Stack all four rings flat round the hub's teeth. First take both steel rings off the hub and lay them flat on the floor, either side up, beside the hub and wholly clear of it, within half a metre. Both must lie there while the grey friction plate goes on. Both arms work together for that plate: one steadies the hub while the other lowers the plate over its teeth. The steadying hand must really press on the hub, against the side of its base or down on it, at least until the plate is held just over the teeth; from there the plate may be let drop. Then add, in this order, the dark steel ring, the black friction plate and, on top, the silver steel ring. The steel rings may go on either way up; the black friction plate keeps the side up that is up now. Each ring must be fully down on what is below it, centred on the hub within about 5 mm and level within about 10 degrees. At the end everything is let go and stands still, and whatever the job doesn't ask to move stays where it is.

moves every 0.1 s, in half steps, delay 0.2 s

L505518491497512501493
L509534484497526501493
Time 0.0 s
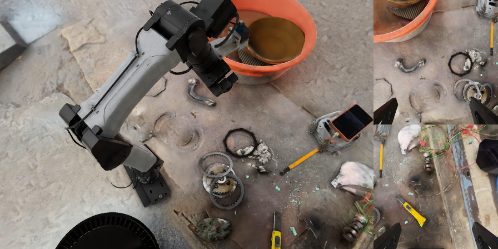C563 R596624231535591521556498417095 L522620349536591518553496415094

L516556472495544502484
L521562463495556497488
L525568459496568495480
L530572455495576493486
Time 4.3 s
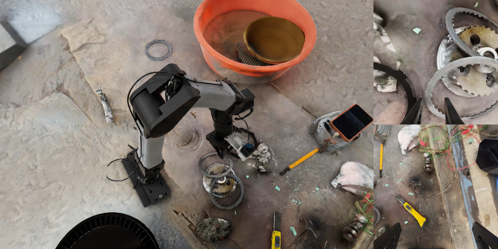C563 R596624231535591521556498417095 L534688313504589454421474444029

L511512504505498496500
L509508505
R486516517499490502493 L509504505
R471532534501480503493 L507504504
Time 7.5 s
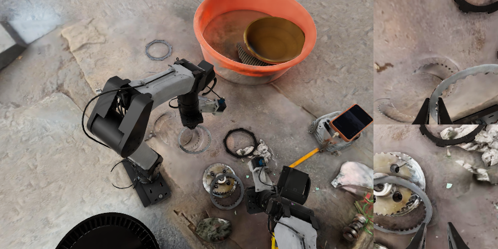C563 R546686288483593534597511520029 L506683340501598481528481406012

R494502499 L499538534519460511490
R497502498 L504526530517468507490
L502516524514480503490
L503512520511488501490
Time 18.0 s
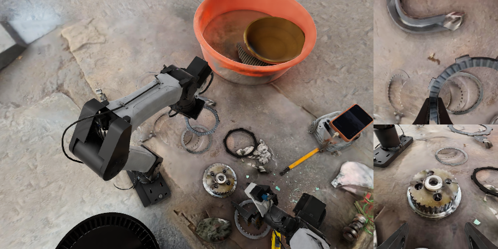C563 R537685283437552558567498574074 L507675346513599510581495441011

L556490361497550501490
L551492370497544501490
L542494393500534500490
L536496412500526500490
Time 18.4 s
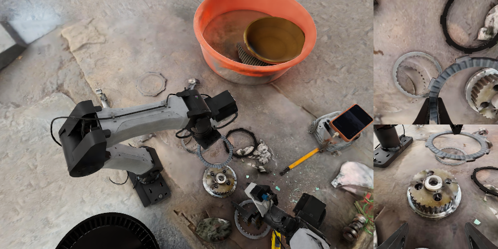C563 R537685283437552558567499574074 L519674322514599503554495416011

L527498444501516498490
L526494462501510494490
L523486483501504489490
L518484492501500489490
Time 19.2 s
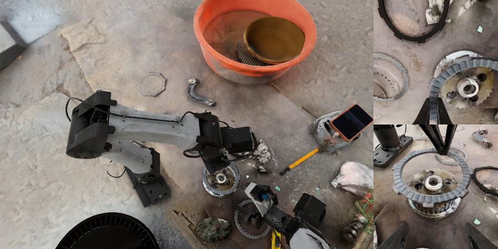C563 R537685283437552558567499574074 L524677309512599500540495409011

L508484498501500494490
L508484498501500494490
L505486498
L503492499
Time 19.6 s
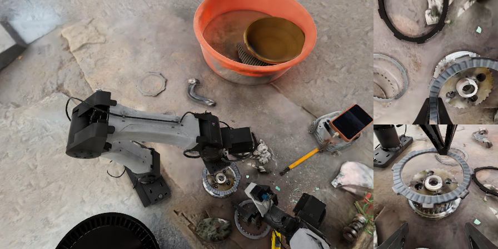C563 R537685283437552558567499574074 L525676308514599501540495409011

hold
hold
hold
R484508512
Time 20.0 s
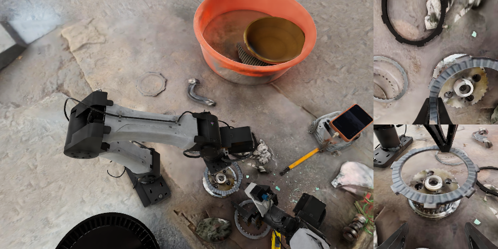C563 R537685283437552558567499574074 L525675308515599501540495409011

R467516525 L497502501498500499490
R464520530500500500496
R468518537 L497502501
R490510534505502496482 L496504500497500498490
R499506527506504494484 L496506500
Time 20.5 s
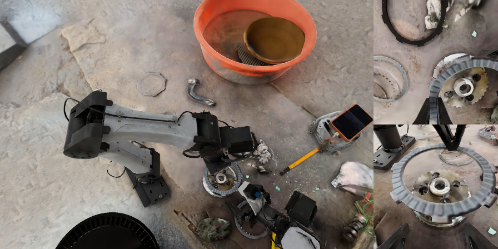C563 R531688285435552556567503574072 L525675308516599501540495409011

R503504520506502494480 L494508499
R501504514503502495488 L493510501496500500490
R500510512503500495494 L495510502
R500514509503500495500 L497510501
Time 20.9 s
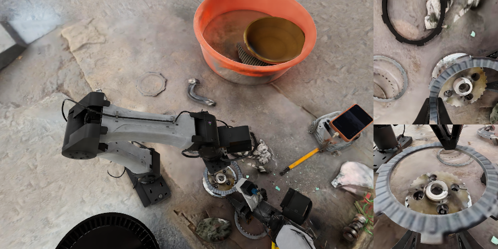C563 R531689287436552558568502573045 L525675308516599500540494409011

R502520505503498495500 L500512500
R502522504503498495500 L500516500
R503526499 L500522500
R506528497498500495500 L500530500
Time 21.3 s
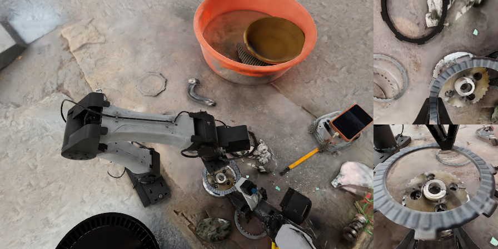C563 R531689288436550559568501574045 L524676308516599500541493409011

R506528497498502492500 L502534501
R505528496496502491500 L502536501
R505528496494502490500 L504530500
R506530494493502489500 L504528500
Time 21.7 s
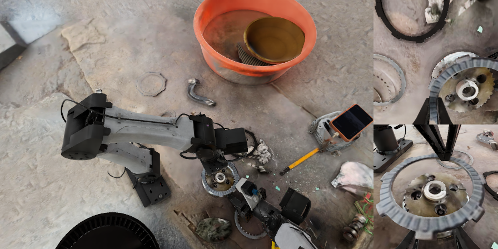C563 R531689288434547559567500574045 L524680308517599500540493409011

R506530494492502491500 L506520501
R506530494492502491500 L504518500
R506528494493502489500 L502514501
R507526495493502489500 L500512500
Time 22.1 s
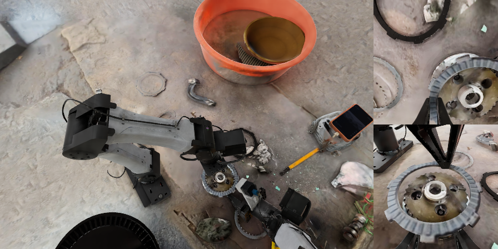C563 R531689288434546559567500574045 L524682308517598500540493409011

R507526495493502489500 L499510502
R507526495493502489500 L497510501
R507526495493502489500 L497510501
R507526495493502489500 L497510501
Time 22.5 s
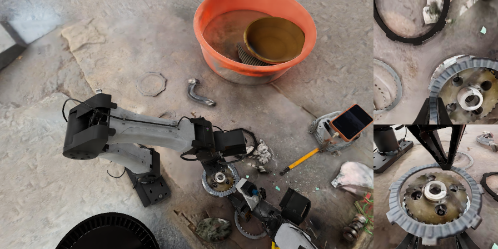C563 R531689288434546559567500575045 L525683308518598500540492409011

R507526495493502489500 L500506500
R507526495493502489500
R507528495493502489500
R507526495493502489500
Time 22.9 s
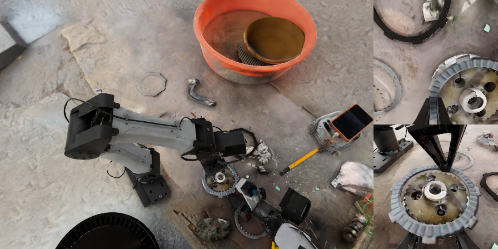C563 R531689288434546559567500575045 L524684308517599499540492409011

R507526495493504489500
R507526495493504489500
R507528495493504489500
R507528495490504490500
R507528495490504490500
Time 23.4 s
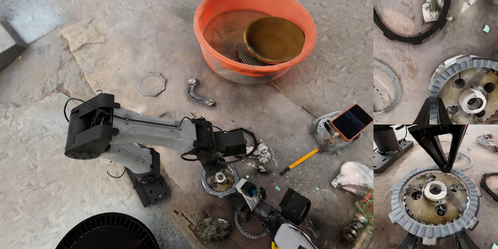C563 R531689288434546559566499575045 L524684308517599499540492409011

R507514495490504490508 L497498501498498499490
R509500496490504490508 L499496502
R516496488490504490505 L498494499501500498490
R522494482490504490500 L500492496
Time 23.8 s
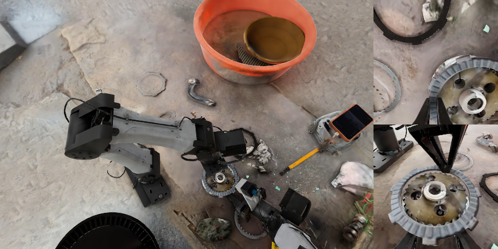C563 R531689288434546560567499575052 L524684309517599499541492409011

R529490473493502492500 L501490494510502503490
R540484470498502492500 L501490494517502507490
R549474463500500491493 L502490497525502509490
R547454467506496494493 L507490504529498510490
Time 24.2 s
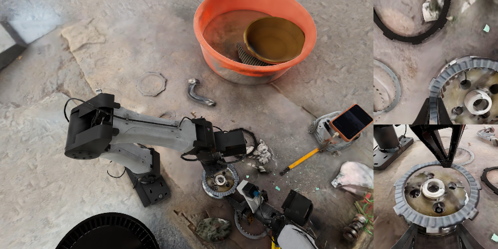C563 R534691284437552558568503573052 L524684307515599500539494408011

R530450483510494494500 L505488512527496506490
R513454494511494497500 L503488515523496504490
R497460501511494497500 L499486518517494503490
R501462507513496498500 L500486516512496500490
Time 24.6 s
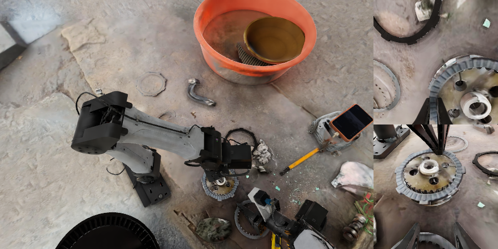C563 R540690279438554557569504572046 L525685307511599510537506407011

R502460513514498496500 L502486513509496500490
R504462514513498498500 L502486513507496499490
R504466514513498498500 L501486510507498499490
R503476511509498500500 L501486510507498499490
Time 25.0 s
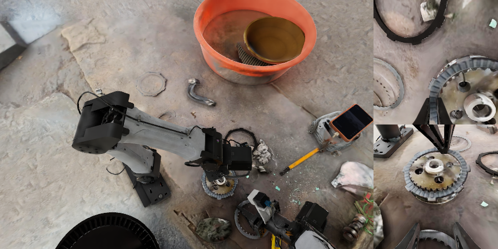C563 R540688279438554556568502573046 L525685307510599512537507408011

R499486506507500504500 L501486510507498499490
R498490503 L501486510507498499490
R498492503 L502488508507498499490
R499496502 L502492505
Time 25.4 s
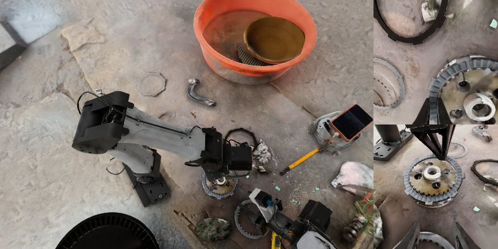C563 R540686280438553558568499574046 L525684308510599513537509408011

L501496503
hold
hold
hold
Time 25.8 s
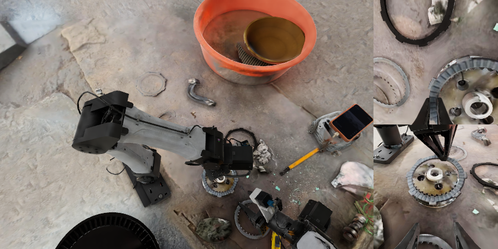C563 R540685280437551558568499574046 L525683309510598516539511408011

hold
hold
hold
R499502497
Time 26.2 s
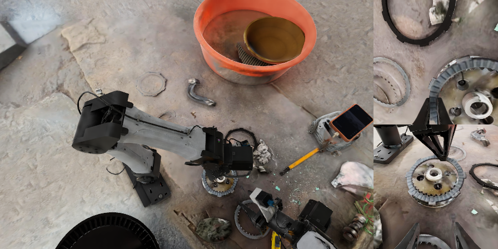C563 R540685280438551559568498573046 L525683309510598516539511409011

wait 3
R498502496489508499500 L501500498498500499514
R498502496481518496500 L501500498498500499510
R498504495469530494500 L501494498498500499511
R504508498461540492500 L501488498
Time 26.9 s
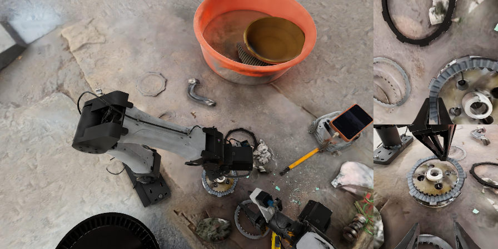C563 R540685279439552559570502571046 L525683309510598516539511409021

R508512498452550491495 L501464498498500499507
R513518498446556490495 L498444499500500500505
R517518498443562491495 L506440517494504503500
R521520496441566490500 L511450536489508507500
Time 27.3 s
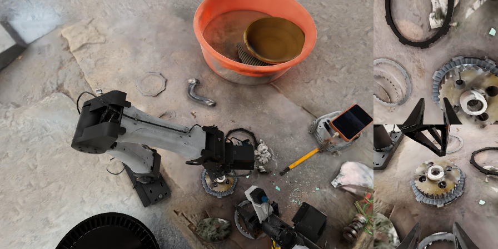C563 R537684278450565557581512557042 L526678309512598516539510409027

R522522490440568489500 L525480569482514511500
R521524484438568488500 L539506589476520514500
R523520483438570488495 L557532602472530514507
R528510488440570484495 L574542604467536509507
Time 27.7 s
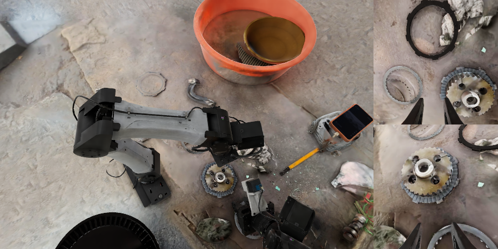C563 R535686278466581548593522529040 L531671320511599511541506409027

R528504491443570484500 L579546591467538502500
R526506487443570484500 L576548577470536497500
R524514482440570484500 L557548549473532494500
R523518476438568483500 L542548531478528494500
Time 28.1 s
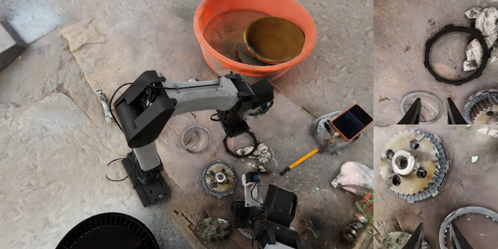C563 R536686278481593531598522496035 L542678338505600496532495406034

R521516475443562484500 L525550512484520496500
R520514477448556482500 L517550503489514496500
R519512479457546482500 L512548500490508497500
R519512483465538485500 L508548498492504498500
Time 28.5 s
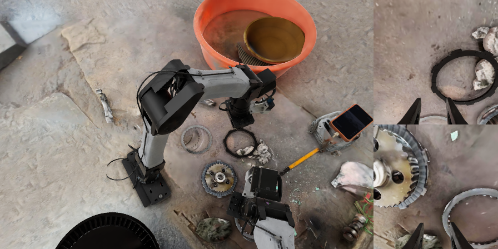C563 R537689277489599509592514464035 L547684343505599489523488403034

R520518489476524486500 L502542497491504500500
R521526496485514487500 L494534494493502501500
R518530501491506488500 L492526493493502501500
R518530505495502488500 L491522492493502501500
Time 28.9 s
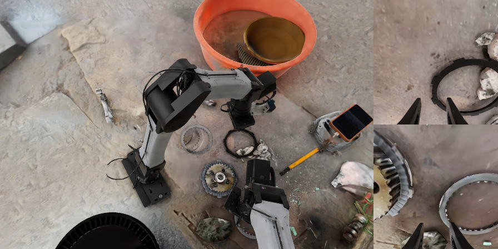C563 R538691275491600498586506449035 L549688343507599489522488403034

R517524507497500489500 L491520492492502502500
R516520504495500488500 L491520492492502502500
R516516504495500488500 L491518492492502502500
R515516502495500488500 L492514493495500502500
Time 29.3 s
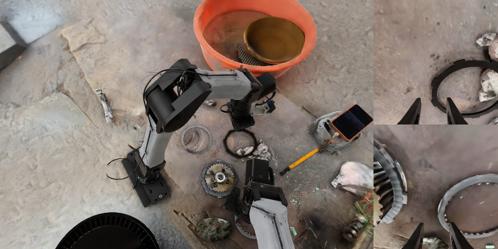C563 R538693276492600497585506448035 L549688343507599488521487403034

R514514503495498488500 L498508496
R514514503497498489500
R512510502496498491500
R511504504498498495500
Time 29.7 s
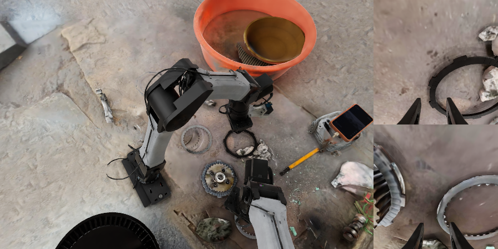C563 R539695276494600496585503448035 L548690342506599486521485403034

R507500504
R504498505
R502496505
R502496505
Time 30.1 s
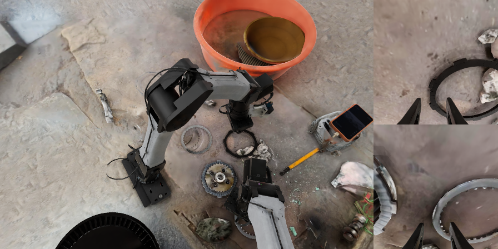C563 R540696275496600494585500448035 L549690342507599486521485403034

R500496504
hold
hold
hold
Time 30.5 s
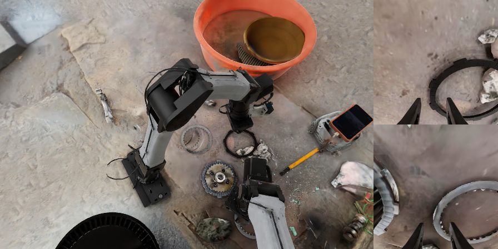C563 R540695276497600495585500448035 L549690342507599486521485403034

hold
R498506499
R498512499
R498520499
R499526497
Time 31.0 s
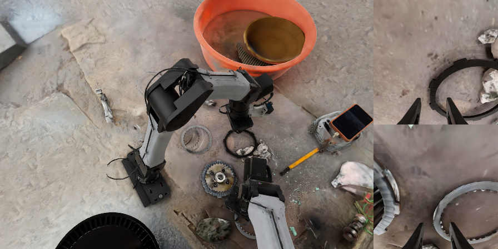C563 R540695276497600495586500448035 L549690342507599486521485403034

R498526495
R497524489
R497518489497502501493
R497514489497502501493
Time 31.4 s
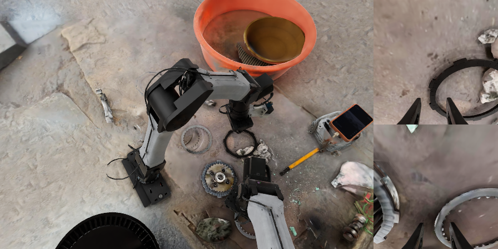C563 R541697277497600496586501449035 L549690342507599486521485403034

R497510489497502501468
R498508487496502502472
R498508487496502502489
R495506488496502502491
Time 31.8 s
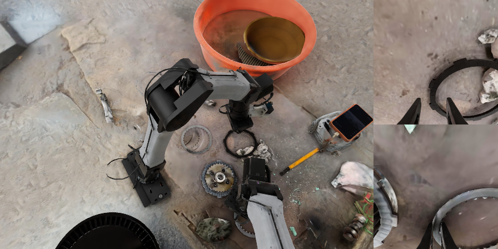C563 R541698277498600496586500448010 L549690342507599486521485403034

R493496489496500502491
R494484487496500502491
R495460488
R497434494
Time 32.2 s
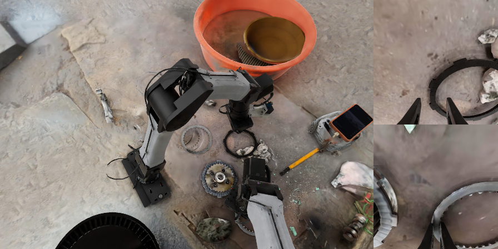C563 R541698277497600495586500449010 L549690342507599486521485403034

R489422503502490504491
R480422507503478506491
R457432515500462509491
R437442526498450512491
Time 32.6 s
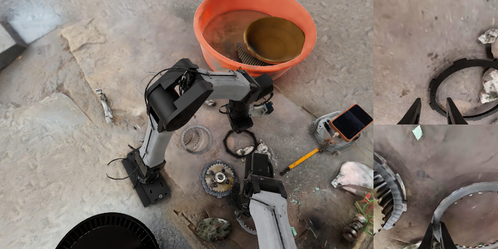C563 R541689279497600496587500451010 L549690342507599486521485403034

R418452539498440515491
R411468544496436516491
R412484542493436517491
R413490540493436517491
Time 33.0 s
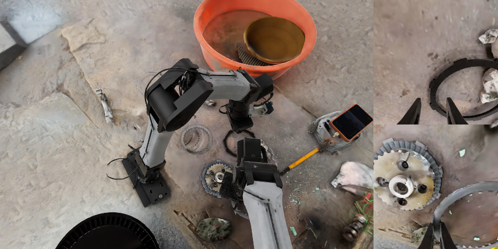C563 R530680288494600498597505477010 L549690342507599486521485403034

R426496534494444515491
R435502525495450513491
R452508512494462510491
R467512502495472509491
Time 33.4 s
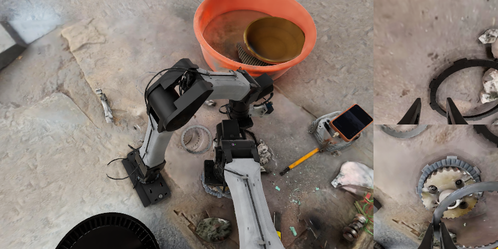C563 R517679296490599495599511506010 L549690342507599486521485403034

R480510495496484507491
R486504492496490507491
R488502493497494505491
R488502493497496505491
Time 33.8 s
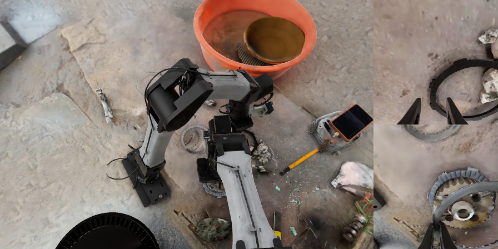C563 R514680296489599493598513517010 L549690342507599486521485403034

R490502494495498504491
R490502494
R490502494
R491500495
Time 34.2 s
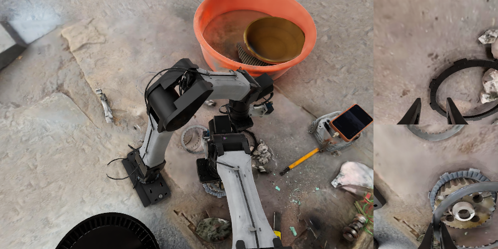C563 R514681296488599492597514518010 L549690342507599486521485403034

R495498497
hold
hold
hold
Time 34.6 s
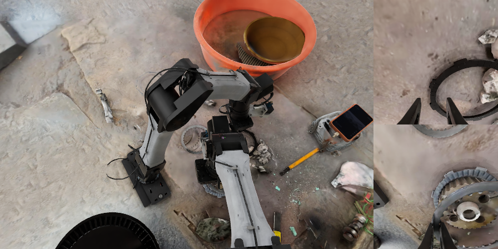C563 R512681295487599490597515518010 L549690342507599486521485403034

hold
R502514501502502504491
R502526501506502506491
R502536501506502506491
R503538499504502505491
R501524507507500504491
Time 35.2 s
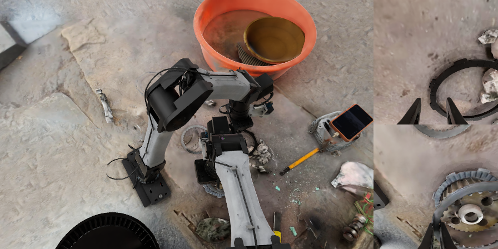C563 R512684295485598490597517518010 L549690342507599486521485403034

R501518507506500501491
R500512504
R498508499
R498506496
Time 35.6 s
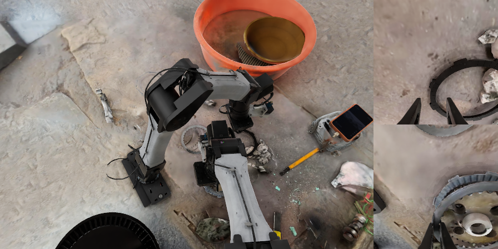C563 R511686296484598492597517519010 L549690342507599486521485403034

R498506496
R498506496
R498506495
R498506495
R500506496
R500506496
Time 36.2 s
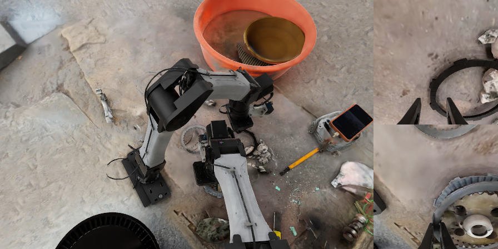C563 R511686296484598492597517519010 L549690342507599486521485403034

R499504497
hold
hold
R502496501
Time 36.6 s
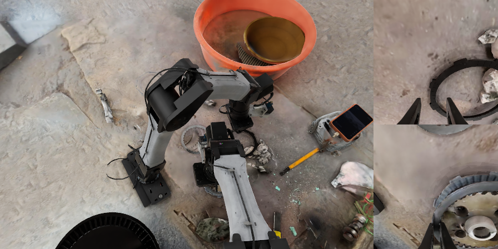C563 R511687295484598492597517519010 L549690342507599486521485403034

R502494501
R502494501
R502494501
R502494501
R500494500502500501514 L497510498497500501500
R502494501502500501511 L495520497496500500500
R500488500502500501512 L495528497
